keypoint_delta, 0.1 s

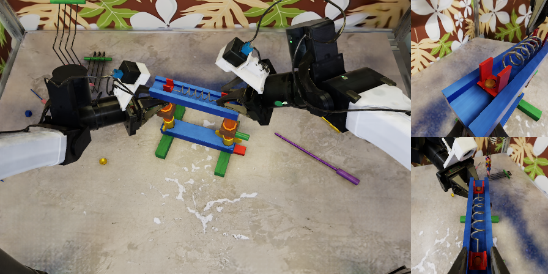R 33 504 359, -80 54 28, 33 0 94, 26. L -100 568 399, 87 25 43, 44 0 -90, 22. Camera 720, -1 88 48, 100 1 0

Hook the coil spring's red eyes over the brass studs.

R498501499500498502496498494 L500500500490500520509500480
